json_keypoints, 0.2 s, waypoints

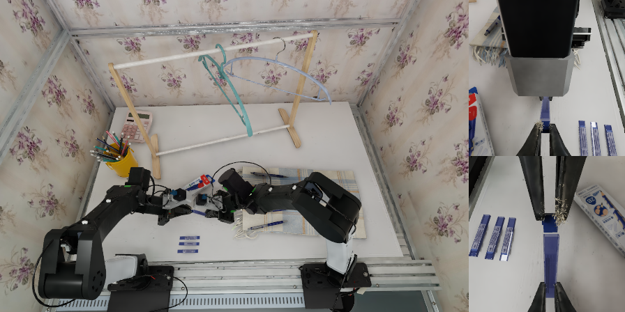R 198 100 48, -7 75 -66, 100 8 -1, 10. L 193 161 100, 7 -81 -58, -100 -9 1, 10. Camera -129 -7 923, 54 1 -84, -1 -100 -2
{"right": {"points": [205.9, 9.6, 126.6, 182.9, 98.4, 47.8, 212.8, 100.7, 47.4]}, "left": {"points": [184.5, 258.2, 169.6, 178.2, 159.7, 99.8, 207.7, 162.5, 99.5]}}

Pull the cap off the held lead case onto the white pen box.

{"right": {"points": [205.9, 9.6, 126.6, 187.8, 98.8, 47.7, 207.8, 100.3, 47.5]}, "left": {"points": [184.2, 261.5, 176.4, 180.3, 163.1, 106.7, 205.2, 165.3, 106.7]}}
